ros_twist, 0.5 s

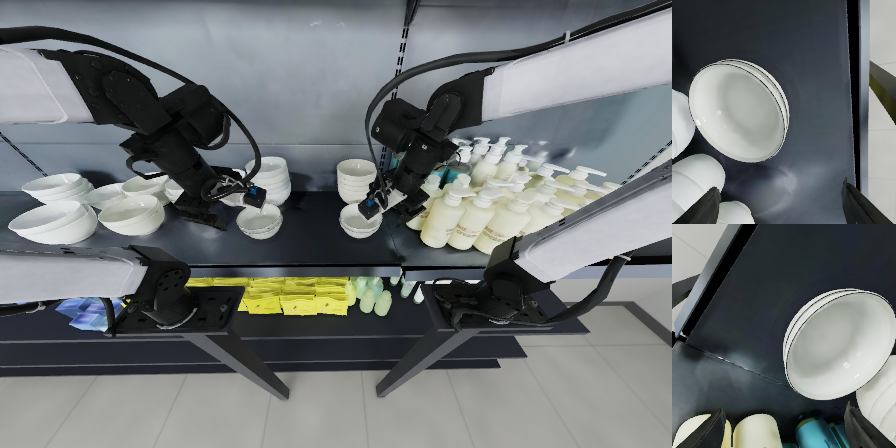R 188 -124 112, 23 17 -96, 75 60 28, 74. L 167 237 131, 30 -7 -95, -93 20 -31, 75. Camera -169 8 394, 74 -2 -67, -2 -100 1

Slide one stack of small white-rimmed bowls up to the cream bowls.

right_twist: {linear: {x: -0.003, y: -0.002, z: 0.009}, angular: {x: -0.01, y: 0.00, z: 0.01}}
right_gripper: {position: 0.075}
left_twist: {linear: {x: 0.000, y: 0.000, z: 0.000}, angular: {x: 0.00, y: 0.00, z: 0.00}}
left_gripper: {position: 0.075}
